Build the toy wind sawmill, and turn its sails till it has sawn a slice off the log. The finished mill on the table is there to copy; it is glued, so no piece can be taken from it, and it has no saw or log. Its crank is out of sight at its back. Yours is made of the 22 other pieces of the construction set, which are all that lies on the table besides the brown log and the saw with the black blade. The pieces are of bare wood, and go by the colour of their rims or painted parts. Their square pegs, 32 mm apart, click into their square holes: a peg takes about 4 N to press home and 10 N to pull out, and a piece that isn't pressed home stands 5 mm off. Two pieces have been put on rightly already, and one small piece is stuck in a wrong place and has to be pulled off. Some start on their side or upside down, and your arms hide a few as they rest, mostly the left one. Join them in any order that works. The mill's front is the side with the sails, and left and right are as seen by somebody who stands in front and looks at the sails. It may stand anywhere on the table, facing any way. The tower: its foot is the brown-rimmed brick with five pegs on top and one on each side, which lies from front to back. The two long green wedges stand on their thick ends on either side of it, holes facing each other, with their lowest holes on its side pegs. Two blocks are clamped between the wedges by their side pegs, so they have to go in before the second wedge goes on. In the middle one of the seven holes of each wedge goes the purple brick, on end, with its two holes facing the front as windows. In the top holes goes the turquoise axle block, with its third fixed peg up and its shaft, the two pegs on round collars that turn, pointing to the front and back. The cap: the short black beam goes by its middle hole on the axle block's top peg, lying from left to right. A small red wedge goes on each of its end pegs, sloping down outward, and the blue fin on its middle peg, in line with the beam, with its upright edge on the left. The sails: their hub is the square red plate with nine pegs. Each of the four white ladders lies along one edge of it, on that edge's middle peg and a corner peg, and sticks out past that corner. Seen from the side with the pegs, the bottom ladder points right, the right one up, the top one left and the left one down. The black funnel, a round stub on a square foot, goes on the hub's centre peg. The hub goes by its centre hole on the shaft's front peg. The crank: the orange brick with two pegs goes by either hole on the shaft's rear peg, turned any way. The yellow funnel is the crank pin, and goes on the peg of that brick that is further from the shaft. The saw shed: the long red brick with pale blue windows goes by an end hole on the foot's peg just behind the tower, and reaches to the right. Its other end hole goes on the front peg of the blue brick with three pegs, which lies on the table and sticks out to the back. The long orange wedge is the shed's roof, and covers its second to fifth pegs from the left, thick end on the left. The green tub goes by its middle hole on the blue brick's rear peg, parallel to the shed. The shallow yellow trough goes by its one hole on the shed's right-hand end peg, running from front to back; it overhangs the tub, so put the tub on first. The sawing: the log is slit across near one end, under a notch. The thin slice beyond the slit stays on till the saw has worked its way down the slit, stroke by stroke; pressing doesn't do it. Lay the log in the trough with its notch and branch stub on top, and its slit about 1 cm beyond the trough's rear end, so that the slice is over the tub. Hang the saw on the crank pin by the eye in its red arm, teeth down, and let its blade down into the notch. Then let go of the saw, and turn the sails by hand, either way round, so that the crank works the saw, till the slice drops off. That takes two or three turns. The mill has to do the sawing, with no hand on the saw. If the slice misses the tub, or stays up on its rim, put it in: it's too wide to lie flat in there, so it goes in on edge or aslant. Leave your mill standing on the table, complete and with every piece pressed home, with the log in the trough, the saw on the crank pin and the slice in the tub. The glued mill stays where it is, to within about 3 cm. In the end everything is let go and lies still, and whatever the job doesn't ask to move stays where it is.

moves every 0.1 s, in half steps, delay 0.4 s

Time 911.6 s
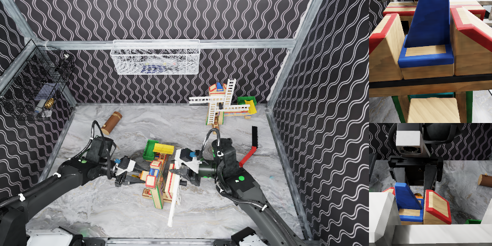C552 R487658326405525520518488598030 L463678327596525486483510402031

R491514510
R494514509
R494514509
R494514509
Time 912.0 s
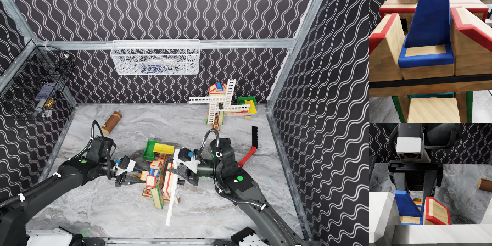C552 R485657326405524520518487598030 L463678327596525486483510402031

R494514509
R496514507
R499512504
R499512502
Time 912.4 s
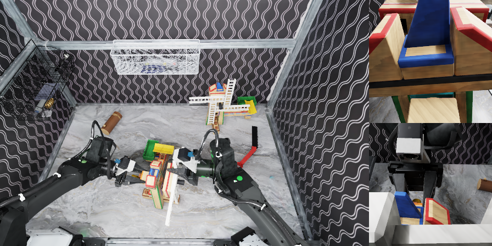C552 R485657326405523520518487598030 L463678327596525486483510402031

R500510500
R501508498
hold
hold
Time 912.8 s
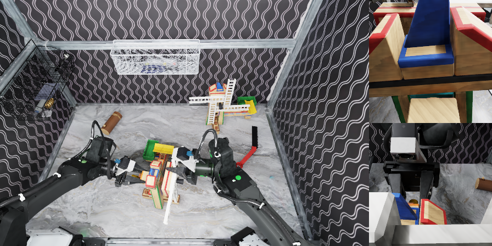C552 R484658327405524522519487597030 L463678327596525486483510402031

hold
hold
hold
R498498499
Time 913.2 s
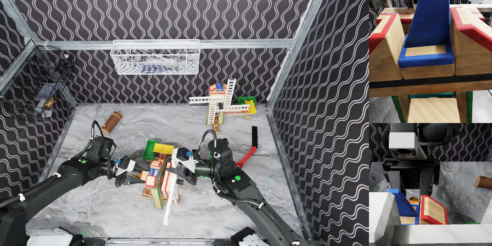C552 R484659328406524522520488597030 L463678327596525486483510402031

R496498499
R494498500499500498490
R494498500
R495498505
R495496505
R495494505
R495492505
R495490505
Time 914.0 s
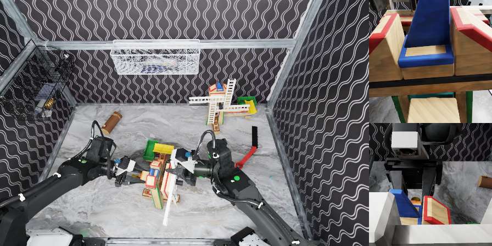C552 R484659327405525521519488598030 L463678327596525486483510402031

R495488505
R495488505
R495486505
R494486507
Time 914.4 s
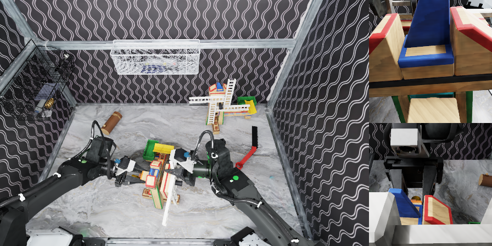C552 R483660327406526521519489598030 L463678327596525486483510402031

R492484506
R492484506
R492482508
R492482508
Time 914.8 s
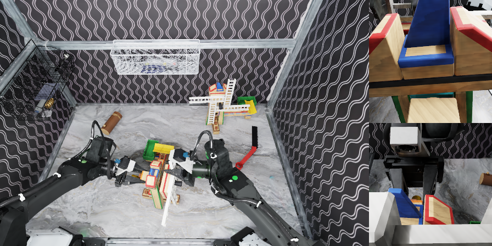C552 R483661327406526521519490598030 L463678327596525486483510402031

R492482508505502503490
R490480508505502503490
R490480508505500503490
R490480506505500503490
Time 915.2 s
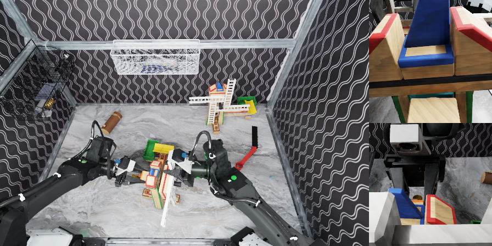C552 R482661327406527521519490598030 L463678327596525486483510402031

R490480506505500503490
R490480506505500503490
R491480504505500503490
R491480504505498503490
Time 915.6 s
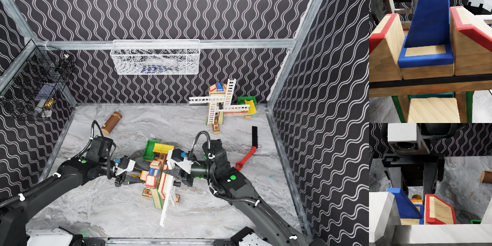C552 R481662327406528521519491598030 L463678327596525486483510402031

R493480504505498503490
R493480504505498503490
R493480502505498503490
R493480502507498504490
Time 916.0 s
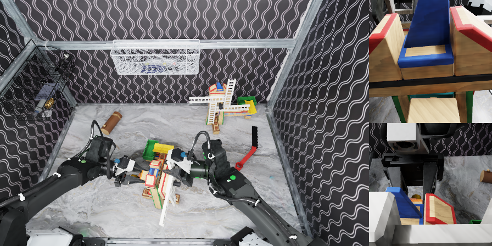C552 R481662327406528522520491598030 L463678327596525486483510402031

R495480503507498506490
R495480503507498506490
R493480502507498506490
R495480503507498504490
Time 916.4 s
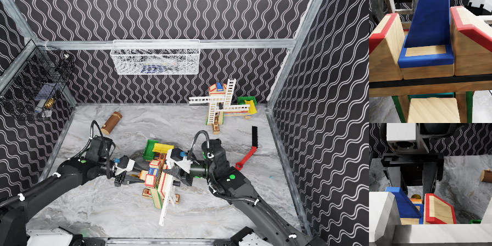C552 R481662328406528521520491598030 L463678327596525486484509402031

R495480503507498504490
R495480503507498504490
R495480503507498506490
R496488501505500503490
R498496499502500501490
R502498501
R504500499500500500490
R508488502503498503490
R510476503507498504490
R516476502507498504490
R518474501507498504490
R523476498507498504490
R526478495507496504490
R527486491505498503490
R528492489
R528496487
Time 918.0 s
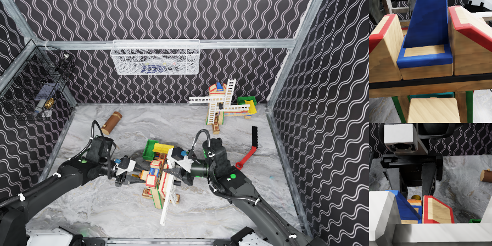C552 R482661328406528521520491598030 L463678327596525486483511402031

R530504487
R526510488
R520514487495498495490
R516516486493498494490
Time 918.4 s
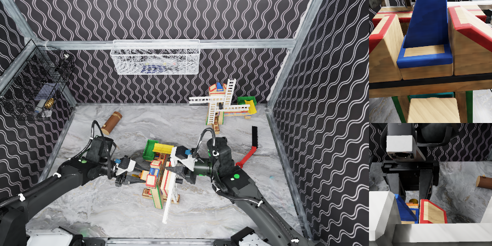C552 R484658328405524522520489597030 L463678327596525486483511402031

R516516488493498496490
R515512490495498497490
R515510492
R511510490
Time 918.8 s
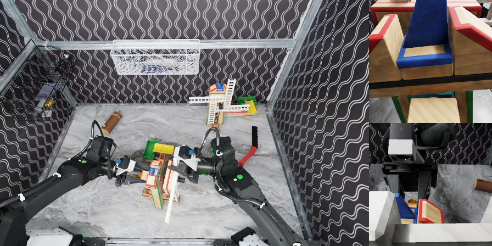C552 R486657328405523522519487597030 L463678327596525486483511402031

R506508491
R503508495
R502506499
R500506500
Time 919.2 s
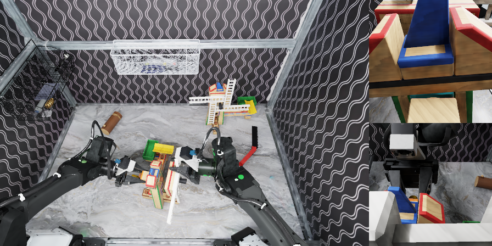C552 R487658328405524521519488597030 L463678327596525486483510402031

R499504502
hold
hold
R499504502
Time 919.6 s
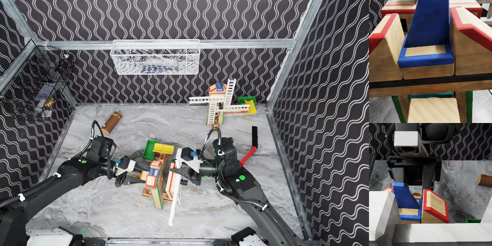C552 R488658327405525520518489598030 L463678327596525486483510402031

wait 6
R493504502
R487504503502502501490
R487502503
R486500505
R484498504
R484500504
R486500505
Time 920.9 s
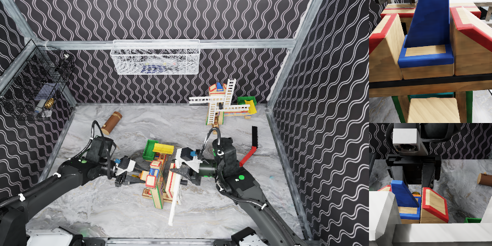C552 R487659327405525520518489598030 L463678327596525486483510402031

R490498506
R494498507
R495496505
R497496503
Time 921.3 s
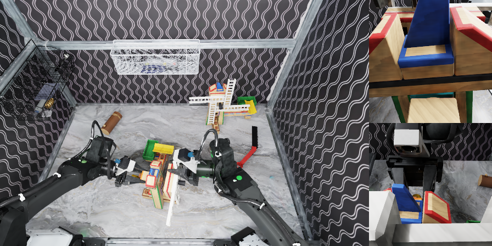C552 R485659327405525520518488598030 L463678327596525486483510402031

R497498503
R497496503
R498498501
hold
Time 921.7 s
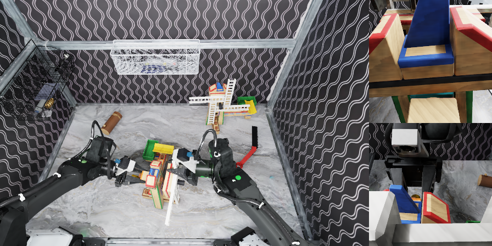C552 R485660327405525521518488598030 L463678327596525486483510402031

hold
hold
hold
hold
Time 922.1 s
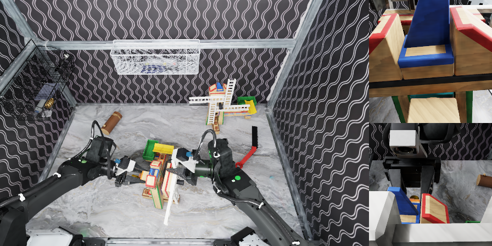C552 R484659327406525522519488597030 L463678327596525486483510402031

R498498499
R498496501
R496496501
R496494501
R495492503
R495492503
R495492505
R493490502
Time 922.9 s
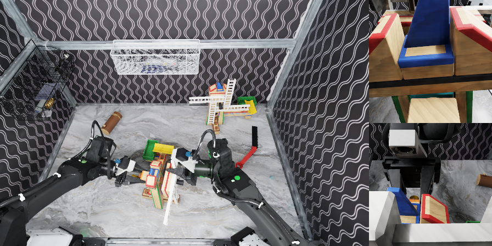C552 R484660327406525522519488597030 L463678327596525486483510402031

R495488505
R495488505
R495488505
R495486505
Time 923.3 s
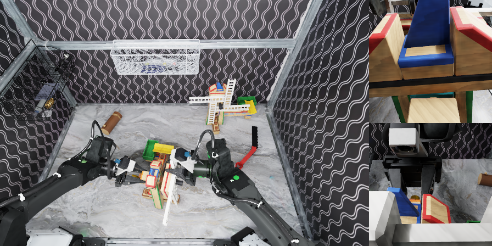C552 R484660327406526522519489598030 L463678327596525486483510402031

R493486502
R495486505
R495486505
R495486505
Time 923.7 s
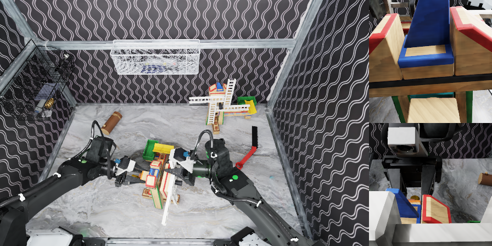C552 R483660327406526521519489598030 L463678327596525486483510402031

R493486504
R493486504
R493486504
R490486506
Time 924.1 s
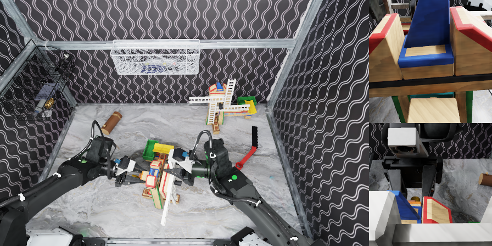C552 R482661327406526521519489598030 L463678327596525486483510402031

R490486506
R488486505
R491484504
R491482502505498505490
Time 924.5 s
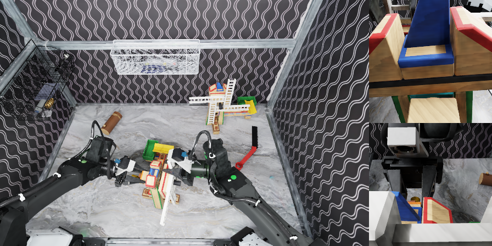C552 R482661327406527522519490598030 L463678327596525486483510402031

R491482502505498505490
R491482502505498505490
R491482502505498505490
R491482502505498505490
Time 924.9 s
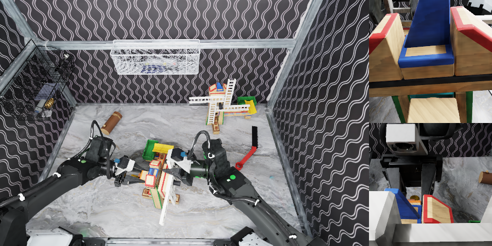C552 R481661328406527522520490597030 L463678327596525486483509402031

R491482502505498503490
R491482502505498503490
R491482502505498503490
R491482502505498503490
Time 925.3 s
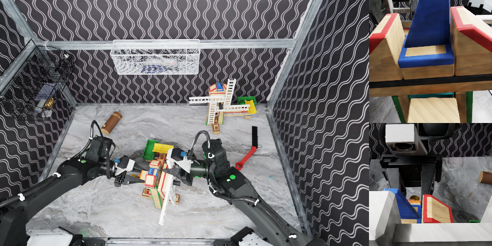C552 R481661328406527522520491597030 L463678327596525486484509402031

R491482502505498503490
R491482502505498503490
R491482502505498503490
R494488500
R498496499502500501490
R500498500
R504500499500500500490
R506490500503498503490
R508480500505496503490
R513478499505496503490
R518478496507496504490
R520478493507496504490
R525478492507496504490
R525480490505496503490
R526486488
R526492486
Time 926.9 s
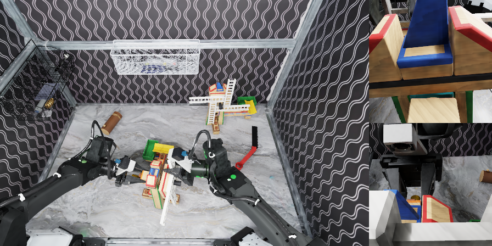C552 R482661328406527521520491598030 L463678327596525486483511402031

R528496487
R522498487
R516500486
R512502487
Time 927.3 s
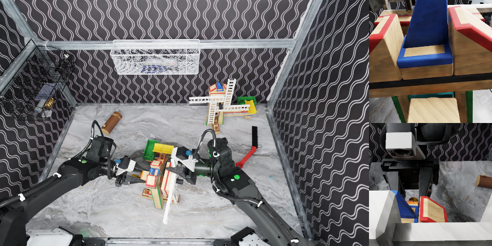C552 R484659328406524522520489597030 L463678327596525486483511402031

R511500489
R511500489
R511500490
R508500492
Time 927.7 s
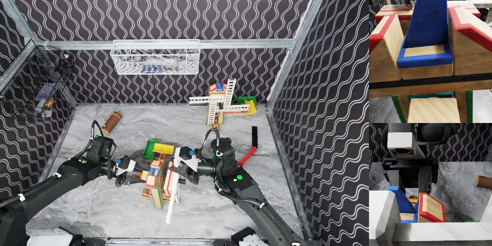C552 R486659328405524522520489597030 L463678327596525486483511402031

R506500493
R503500497
hold
hold
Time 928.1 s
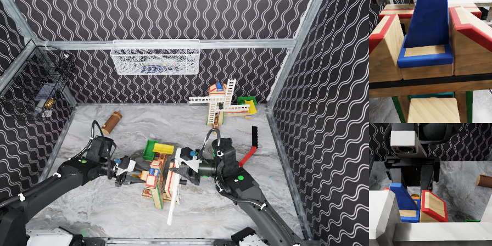C552 R487659327405524521519489598030 L463678327596525486483510402031

R499496502
R499496502
R499496502
R499496502
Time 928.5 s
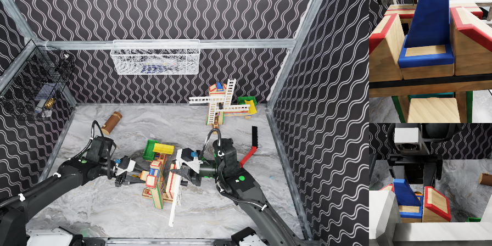C552 R488659326405525520518490598030 L463678327596525486483510402031

R499496502
R499496502
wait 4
R493498502
R487500503502502501490
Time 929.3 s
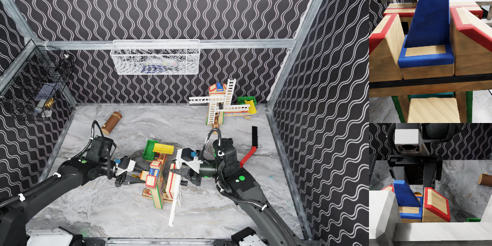C552 R488659326405525520518490598030 L463678327596525486483510402031

R487500503
R486502507
R484506506
R484508506
R484510506
R490510508
R492510508
